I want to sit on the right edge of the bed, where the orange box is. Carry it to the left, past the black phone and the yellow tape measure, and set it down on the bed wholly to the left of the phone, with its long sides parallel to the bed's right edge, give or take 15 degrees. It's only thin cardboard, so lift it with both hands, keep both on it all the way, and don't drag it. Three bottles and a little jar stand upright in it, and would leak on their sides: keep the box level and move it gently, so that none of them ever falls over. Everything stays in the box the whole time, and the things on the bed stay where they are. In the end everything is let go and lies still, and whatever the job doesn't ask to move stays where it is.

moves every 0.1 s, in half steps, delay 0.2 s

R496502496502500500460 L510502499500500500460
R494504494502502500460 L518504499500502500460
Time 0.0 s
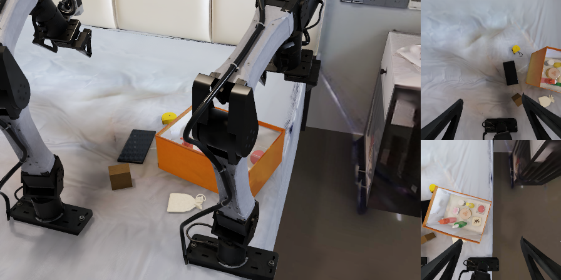C537 R544620462514588545596499471092 L412619505514587548596500472092

R483510483506506498466 L544512497498504500470
R476510476510508495483 L568516495498506500488
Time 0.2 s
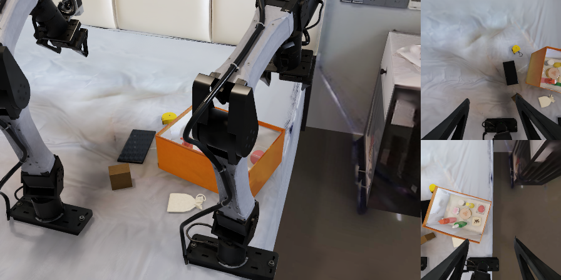C537 R544621462514588545596500471062 L413619505514587547596500471062

R472508472512508495492 L566516495500504500494
R472510472512510495500 L566518497498500500500
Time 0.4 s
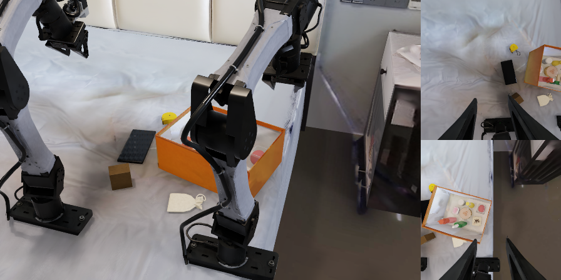C537 R543622461515588546595500470040 L417620504515588546595500468044

R472518472510512495500 L568520499498498502500
R474522472510514495500 L572522500498500502500
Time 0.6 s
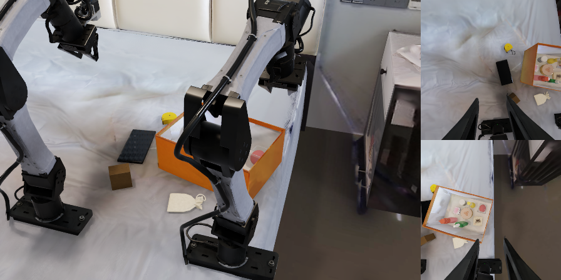C537 R540623459516586549595499469037 L424622503517588545594500465041

R476524472510516495500 L572528500498498502500
R478526474510516495500 L572528500498498502500
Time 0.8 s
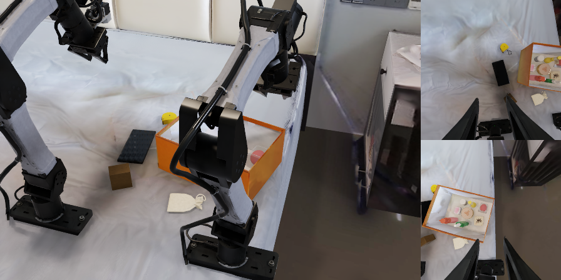C537 R538624457518584550595499467037 L430623503518588543593500462041

R480528475510516495500 L570528501498498502500
R484530477512516495500 L572530502498498502500
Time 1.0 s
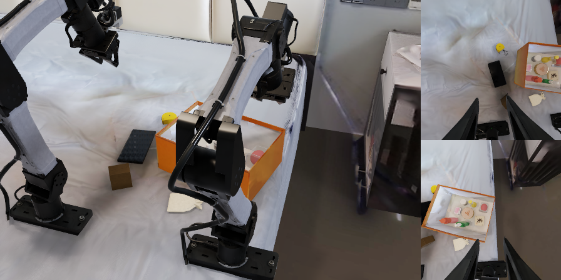C537 R535626455520583552594499465037 L437626503518589542592500460041

R486534479512518495500 L572532502498500502500
R488536479510518495500 L572534502498500500500
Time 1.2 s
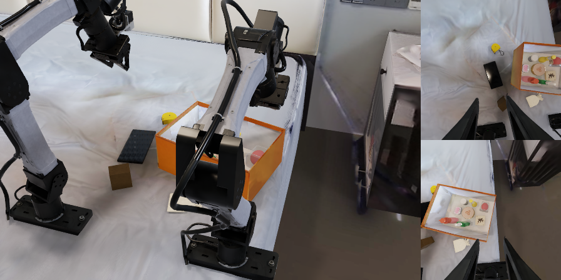C537 R532629453522581554593499464037 L443628502518589541591500459041

R493538483510518495500 L570536503498500500500
R497540488512520495500 L572540502498502502500
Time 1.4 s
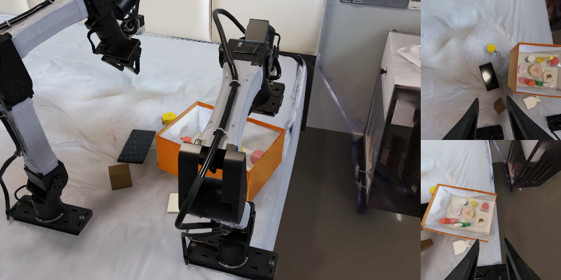C537 R530632452524579556592499462037 L450631502519590540590500457041

R499542490512520495500 L570540503498502502500
R503544492512520495500 L569546505498502502500
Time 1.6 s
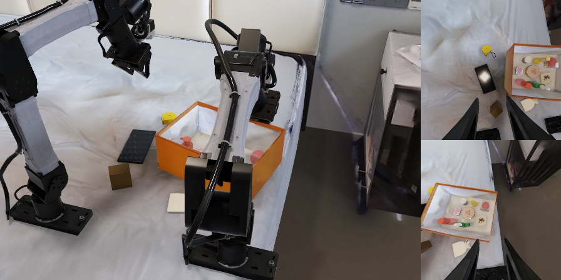C537 R529635451526577558592499460037 L456634502520590539589500455041

R508542495512520495500 L567548509500504502500
R510542497512518495500 L563550509500504502500
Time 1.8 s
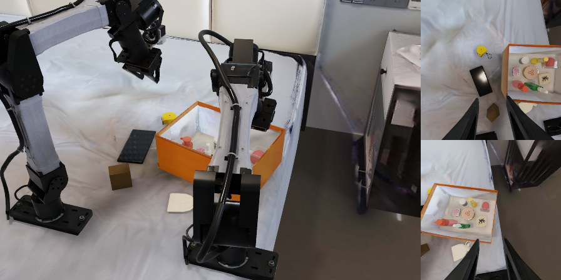C537 R528638450529575560590500457037 L462638503520591537589500453041

R512542501512518493500 L555554510498504504500
R512536501510516493500 L547554510498504504500
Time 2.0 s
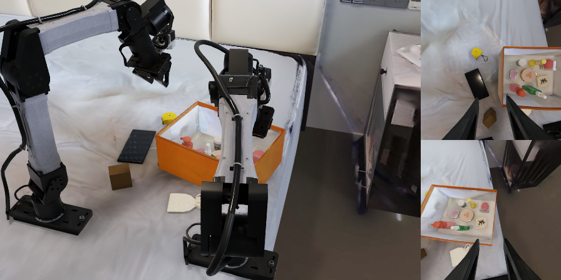C537 R527642450531573561589500454037 L468642503521591537588499452041

R512532501508516495500 L539548509
R512524501508514495500 L531542508498502502500
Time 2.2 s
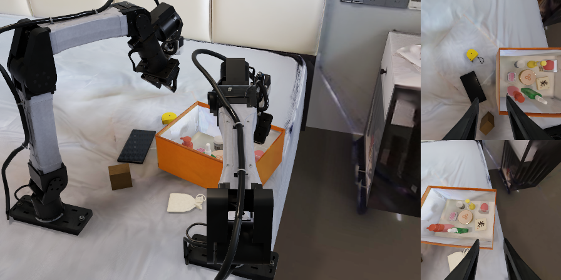C537 R528645450533571562588501452037 L473646504521591536587500450041

R512516501508510495500 L520526504
R510512501506508496500 L516524505
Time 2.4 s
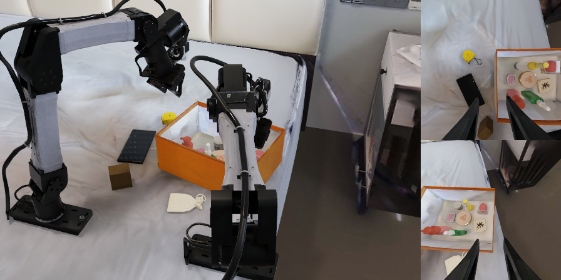C537 R528648451536570562586500450037 L475650505521591535586500449041

R508512501504506498500 L516522505
R508512501 L514524503
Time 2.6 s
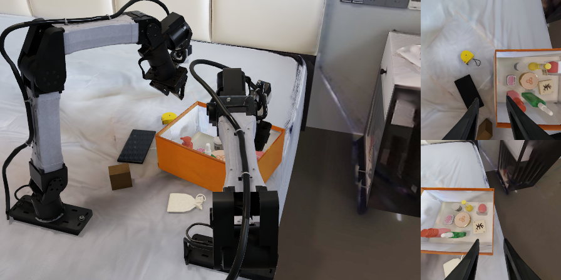C537 R528649451537569563586501448037 L477652506520592535586500449041

R508512501 L512526501
R506512502 L512522501
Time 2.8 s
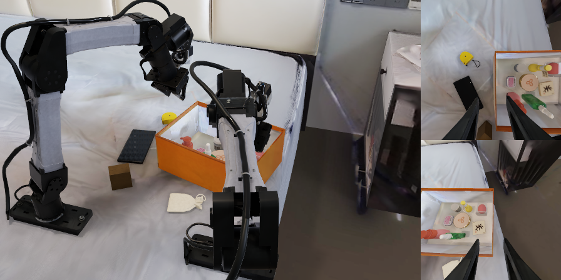C537 R529650451538568563585501448037 L477653507521591535586500449041

R506512500 L514522503
R506508500 L512516501
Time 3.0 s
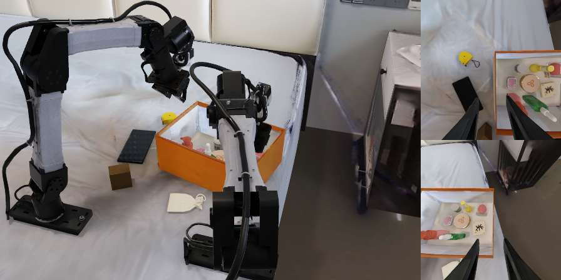C537 R529651452538568563585501448037 L478655507521591535586500449041

R506508500 L510516499
R506508500 L510514499
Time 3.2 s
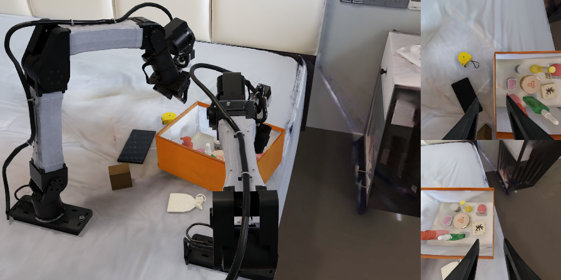C537 R529651452538568563585501448037 L478656507521591535586500449041

R506508500 L510512499
R506504500 L508510499
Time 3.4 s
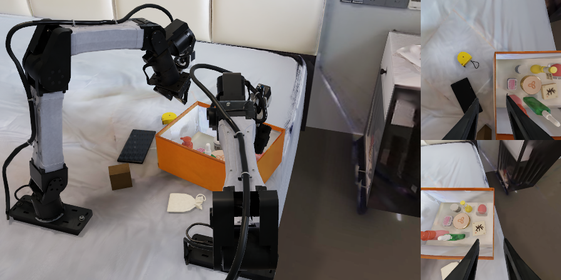C537 R529652452538568563585501448037 L479657508520592535586500449041

R506504498 L508508497
R506504498 L508506497
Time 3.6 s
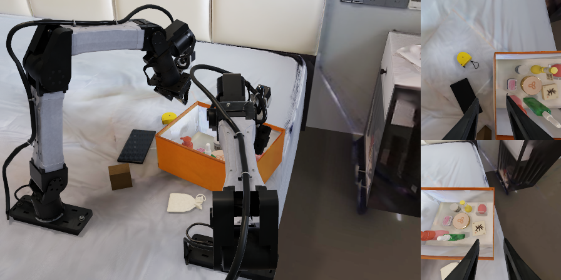C537 R529652452538568563585501448036 L479657508520592535586500449041

R506504498 L508506497
R506504498 L508506497
R506504498 L508506497
R504502500 L508506497
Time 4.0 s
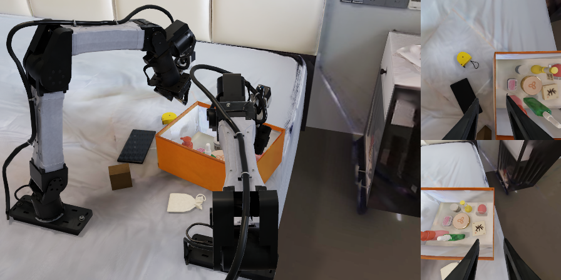C537 R529652452538568563585501448036 L479658508520592535586500449041

L506506498
L502504500
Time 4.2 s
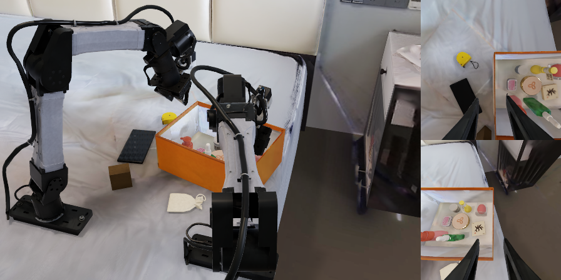C537 R529652452538568563585501447036 L479658508521592535586500449041

hold
hold
